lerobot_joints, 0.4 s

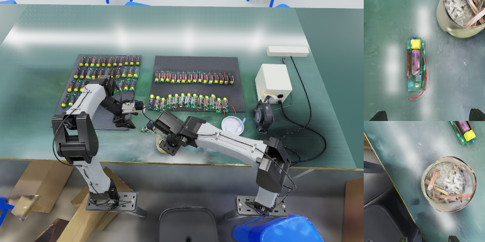R joints 62 106 91 -52 0 0, 208 81 146, 19 35 -92, 88 -47 1, 35. L joints 4 108 85 -73 31 95, 331 243 112, -7 -52 -85, -100 0 7, 70. Camera -105 9 911, 48 2 -88, 3 -100 -1
{"right_j1.pos": 62.4, "right_j2.pos": 106.2, "right_j3.pos": 91.2, "right_j4.pos": -51.6, "right_j5.pos": 0.4, "right_j6.pos": -0.1, "right_grip.pos": 38, "left_j1.pos": 3.8, "left_j2.pos": 108.4, "left_j3.pos": 85.0, "left_j4.pos": -73.3, "left_j5.pos": 31.1, "left_j6.pos": 94.6, "left_grip.pos": 76}

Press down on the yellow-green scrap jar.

{"right_j1.pos": 62.5, "right_j2.pos": 104.6, "right_j3.pos": 93.1, "right_j4.pos": -52.3, "right_j5.pos": 0.2, "right_j6.pos": 0.5, "right_grip.pos": 40, "left_j1.pos": 4.4, "left_j2.pos": 107.3, "left_j3.pos": 87.8, "left_j4.pos": -74.0, "left_j5.pos": 34.9, "left_j6.pos": 95.1, "left_grip.pos": 76}
